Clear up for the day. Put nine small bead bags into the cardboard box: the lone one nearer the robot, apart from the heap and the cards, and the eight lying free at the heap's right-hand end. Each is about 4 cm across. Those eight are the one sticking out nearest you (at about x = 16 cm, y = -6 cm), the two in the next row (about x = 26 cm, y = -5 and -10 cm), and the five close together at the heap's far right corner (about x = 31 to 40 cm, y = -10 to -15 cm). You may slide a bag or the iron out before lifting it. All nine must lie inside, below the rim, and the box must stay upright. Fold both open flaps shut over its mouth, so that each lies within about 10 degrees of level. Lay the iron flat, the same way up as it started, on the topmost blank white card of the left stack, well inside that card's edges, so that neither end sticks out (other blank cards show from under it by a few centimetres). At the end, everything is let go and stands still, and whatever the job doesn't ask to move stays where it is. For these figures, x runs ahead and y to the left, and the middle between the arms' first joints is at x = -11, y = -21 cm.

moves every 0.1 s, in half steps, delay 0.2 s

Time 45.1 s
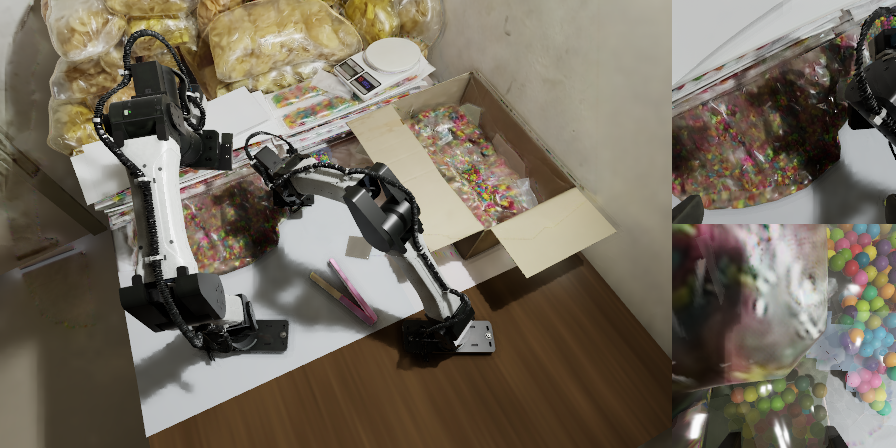C561 R470723391497591541600501506040 L435651369499589546600502498094

R502502501501500498492
R502502501501500498495
R502502501501500498495
R510482488499500494506
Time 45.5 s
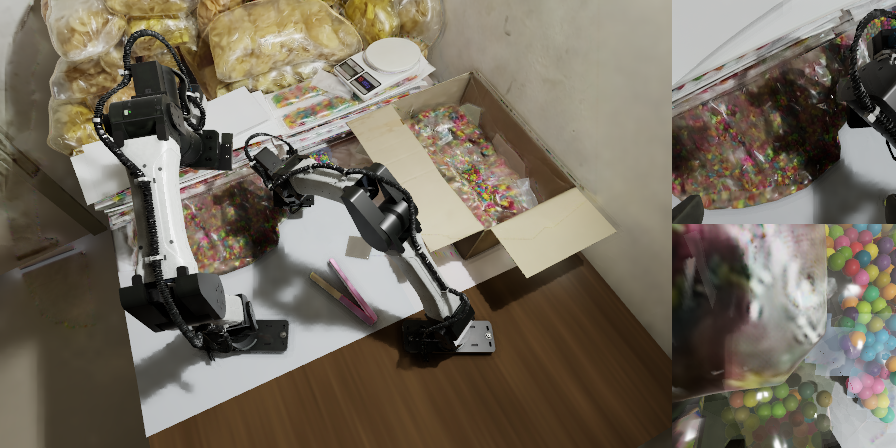C561 R470724391498591541600500505035 L435651369499589546600502498094

R518462471494500491500
R527418468495498492500
R530376467497494498500
R547330485502494504500
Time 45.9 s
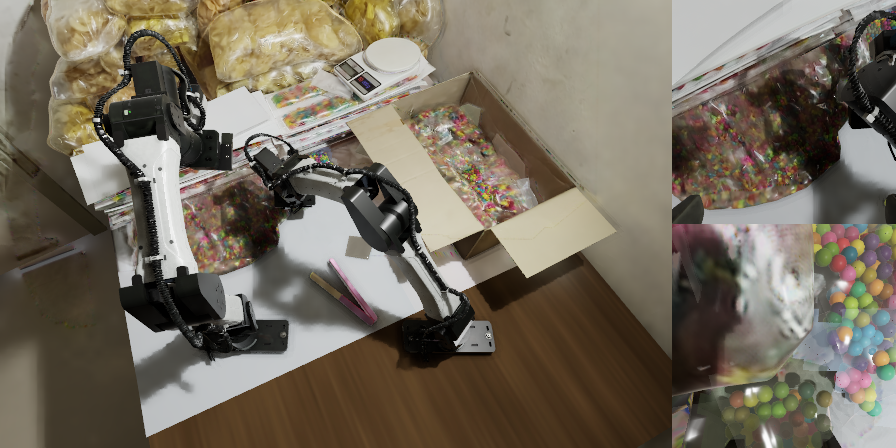C561 R473724390503592539600495504035 L435651369499589546600502498094

R562294506507494511500
R579286524509494515500
R599300534508494514500
R620334535505492510500
